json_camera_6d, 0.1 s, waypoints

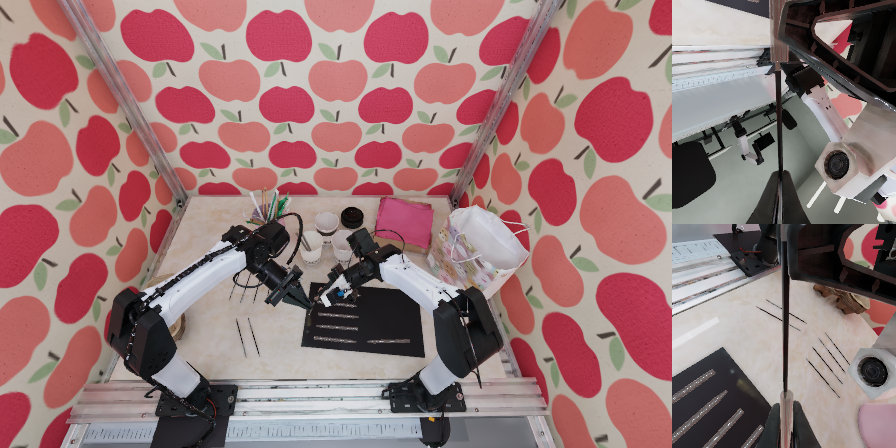R -44 197 782, -82 52 24, -53 -85 2, 7. L -68 197 690, 74 66 7, 67 -74 -5, 2. Camera 890, 1 -63 -78
{"right": {"position": [-0.044, 0.197, 0.782], "rotation": [-0.215, 0.105, -0.971, -0.526, -0.850, 0.024], "gripper": 0.007}, "left": {"position": [-0.068, 0.197, 0.690], "rotation": [-0.022, -0.083, 0.996, 0.667, -0.744, -0.047], "gripper": 0.002}}

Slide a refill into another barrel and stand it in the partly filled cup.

{"right": {"position": [-0.045, 0.199, 0.778], "rotation": [-0.223, 0.104, -0.969, -0.520, -0.854, 0.028], "gripper": 0.000}, "left": {"position": [-0.067, 0.197, 0.695], "rotation": [-0.026, -0.090, 0.996, 0.664, -0.746, -0.050], "gripper": 0.000}}
